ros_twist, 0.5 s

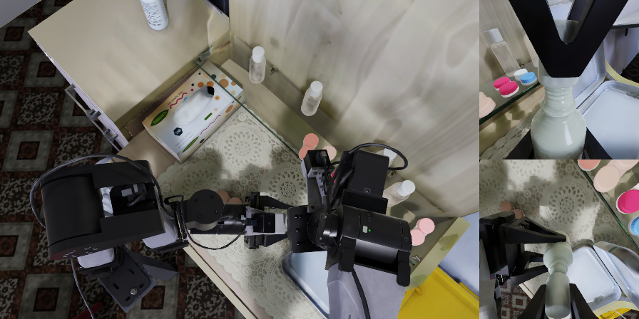R 308 -5 173, 8 25 -97, 77 -63 -10, 23. L 310 16 95, 71 -69 -14, -71 -68 -20, 43. Camera 158 -1 798, 22 24 -95, 71 -70 -1

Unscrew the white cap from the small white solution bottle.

right_twist: {linear: {x: 0.000, y: 0.000, z: 0.000}, angular: {x: 0.00, y: 0.00, z: 0.00}}
right_gripper: {position: 0.009}
left_twist: {linear: {x: 0.001, y: -0.001, z: 0.000}, angular: {x: 0.00, y: -0.01, z: 0.00}}
left_gripper: {position: 0.030}
